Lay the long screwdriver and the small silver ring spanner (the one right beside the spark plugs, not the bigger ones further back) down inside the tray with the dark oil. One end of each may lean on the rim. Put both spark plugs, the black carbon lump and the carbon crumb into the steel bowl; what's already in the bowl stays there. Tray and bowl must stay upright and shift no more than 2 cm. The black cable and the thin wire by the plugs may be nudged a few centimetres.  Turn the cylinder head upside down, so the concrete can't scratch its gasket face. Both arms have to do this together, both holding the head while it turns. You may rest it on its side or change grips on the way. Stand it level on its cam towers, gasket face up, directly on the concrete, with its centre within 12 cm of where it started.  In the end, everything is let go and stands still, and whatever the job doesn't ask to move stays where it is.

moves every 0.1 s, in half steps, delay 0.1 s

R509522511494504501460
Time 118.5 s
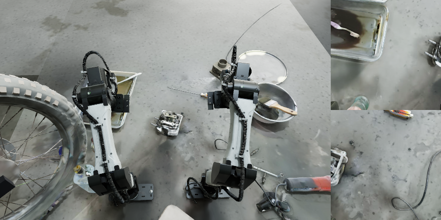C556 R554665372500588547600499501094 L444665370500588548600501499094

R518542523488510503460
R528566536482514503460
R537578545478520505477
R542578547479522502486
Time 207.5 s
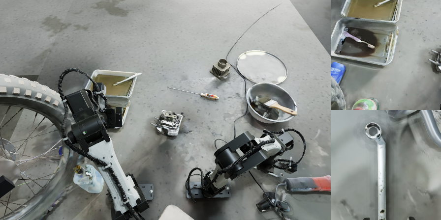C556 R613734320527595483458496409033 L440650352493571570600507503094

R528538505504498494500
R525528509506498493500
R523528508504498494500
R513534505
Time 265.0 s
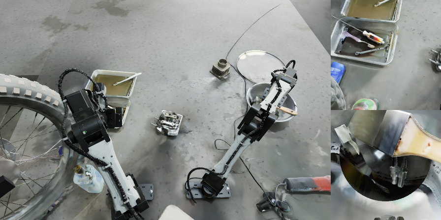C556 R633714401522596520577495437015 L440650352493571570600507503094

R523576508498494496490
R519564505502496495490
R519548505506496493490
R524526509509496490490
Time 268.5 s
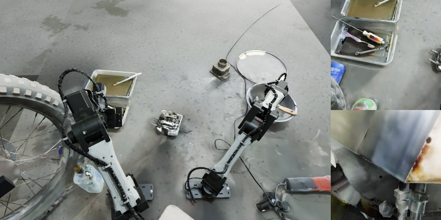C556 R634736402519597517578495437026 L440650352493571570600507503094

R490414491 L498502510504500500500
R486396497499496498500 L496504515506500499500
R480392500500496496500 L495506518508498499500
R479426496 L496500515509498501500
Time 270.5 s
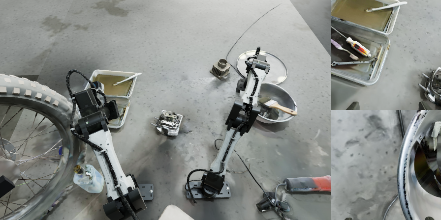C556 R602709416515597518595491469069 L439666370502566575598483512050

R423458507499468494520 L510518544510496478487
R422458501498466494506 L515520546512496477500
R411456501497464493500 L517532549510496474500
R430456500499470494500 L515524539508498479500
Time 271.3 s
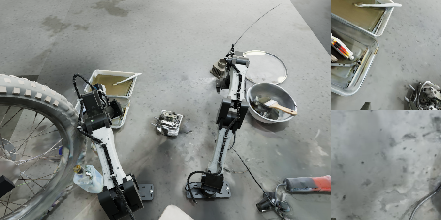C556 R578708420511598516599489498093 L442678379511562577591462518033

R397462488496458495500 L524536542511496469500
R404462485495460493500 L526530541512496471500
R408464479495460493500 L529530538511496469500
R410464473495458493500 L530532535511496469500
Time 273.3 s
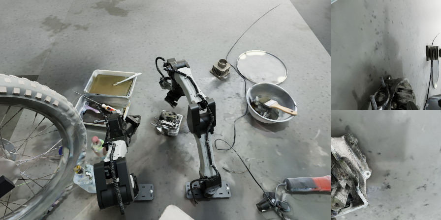C556 R511708404509599505560490580093 L462716383538548579542415532033

R450476434493462494500 L538520488504500474500
R459478435493464494500 L536516489502500475500
R466480436493466494500 L534514488503500477500
R472476445494470496500 L529510492503500481500
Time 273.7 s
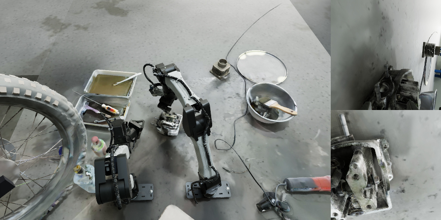C556 R503709398511599503547493588093 L466721380541546578533412534033

R483478455494476496500 L526510495502500484500
R492482462494482496500 L523508499501502487500
R499484463494484496500 L521508498500502489500
R500488465493486494500 L518508497501502491500
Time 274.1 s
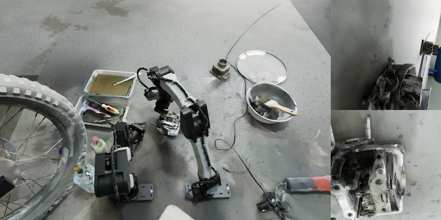C556 R499710394512599501540494592093 L469724379544545577526411537033

R499490463493486494500 L520510496499502492500
R498488466493486494500 L517512495499502492500
R498492466493486494500 L517512495498502494500
R501492467493486494500 L515510496
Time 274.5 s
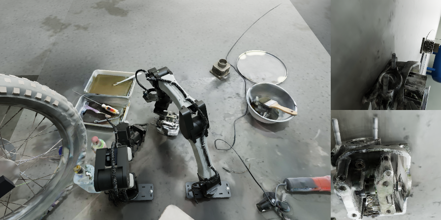C556 R497710393513599500536495593093 L472726378546546576523411539033

R503492471494488496500 L512506497
R505490472494490496500 L506504498
R505488476495492498500
R505488476495492498500
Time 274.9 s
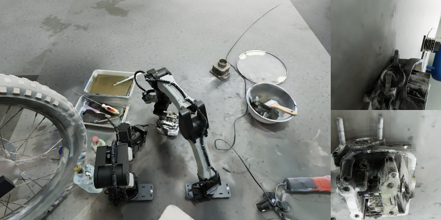C556 R497711392513599500535496594093 L473727378548545575523411539033

R505488476497492497500
R505488476495492498500
R505488476495492498500
R505486476497492497500
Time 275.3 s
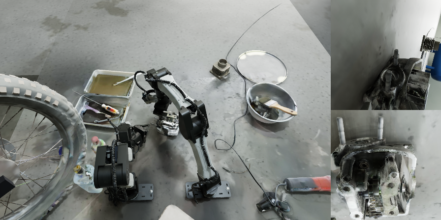C556 R497711392513599499535496594093 L473727378548545575523411539033

R505486476497492497500
R505486476497492497500
R505486476497492497500
R505486476497492497500
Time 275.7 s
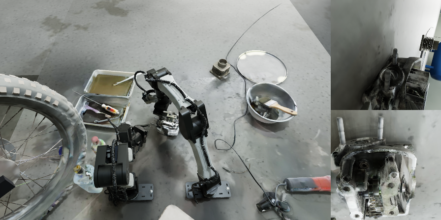C556 R497711391514599499535496594093 L473727378548544576523410538033

R504484479497492497500
R503482486
R503484492
R503488497
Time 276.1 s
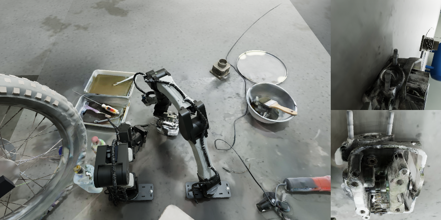C556 R497711389515599498532497595093 L473727378548544576523410538033

R504490498
R502490499
R502490499
R502490499
R502490499
R502490499
R502490499
R502490499
R500494500
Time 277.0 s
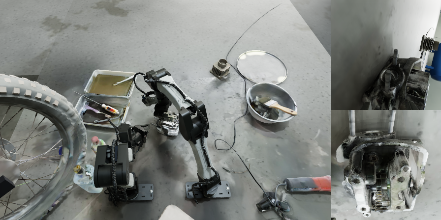C556 R498710389515599498531497595093 L473727378548544576523410538033

hold
hold
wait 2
R504512505503502503500 L506500524502498499500
R510522509507504506500 L513500546506496499500
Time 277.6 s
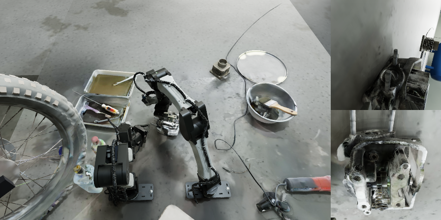C556 R498709388515599498531497595093 L473728378548545575523411539033

R511534506504502505500 L518502557509496501500
R507538510504502505500 L514484568515494500500
R503538518504502505500 L510472568520494500500
R503538518504502505500 L510474563517494499500
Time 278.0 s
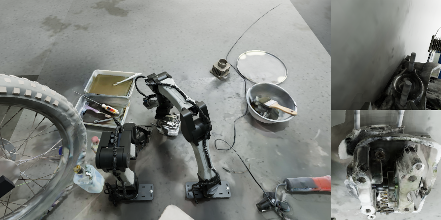C556 R500714386516599496530499595093 L477733382548548573523412543033

R502534519504502505500 L511482556514496498500
R503532518504502505500 L512486549512498497500
R502522519507504506500 L508482540510498498500
R504524515504504505500 L504476535513498499500
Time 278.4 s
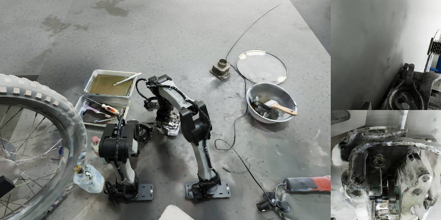C556 R500718386516599496530499595093 L479735386548548574522412543033

R506522513504504505500 L500472530513498499500
R505520511503504503500 L498476527511498500500
R503514512504504505500 L498476525511498500500
R502510514504504505500 L498476525511498500500
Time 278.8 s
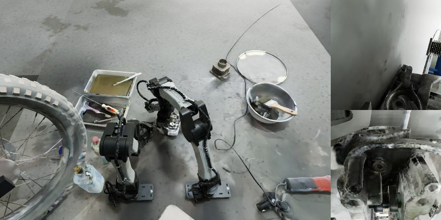C556 R501720386517599495530499595093 L480735386547547574522412542033

R502508514504502505488 L500476524511498500467
R502506514504502505488 L500476524511498500467
R502506514504504505493 L498484520506498499487
R503506512503504503500 L495488518503496497494
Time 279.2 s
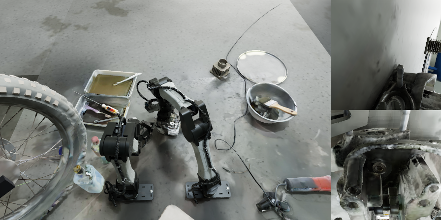C556 R501720386516599496530499595082 L480733387548545575524411538006

R503506512503504503500 L495488518503496497494
R503506512503504503500 L495488518503496497494
R503506512503504503494 L495488518503496497494
R503506512503504503494 L495488518503496497494
R503506512 L496488517
R501506508 L498488516
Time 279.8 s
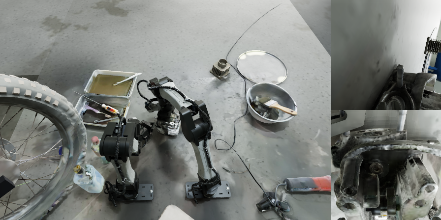C556 R501721386516599496530499595077 L480733387548545575524411538006

R501504508 L498488516
R501504508 L498488516
R501506508503502503492 L498488516
R501506508503502503492 L498488516
R502504510503502501495 L497488514
R503504512 L497488514
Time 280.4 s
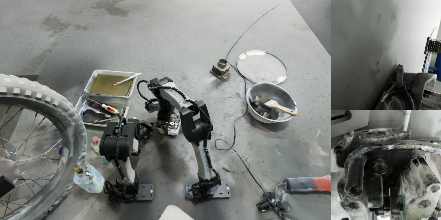C556 R501721386515599496531500595071 L480733388548545575524411538006

R503504512 L499488513
R503504512 L499488513
R501504513504502500460 L499488513
R503504512504502500460 L497488514
R503504512504502500460 L497490514
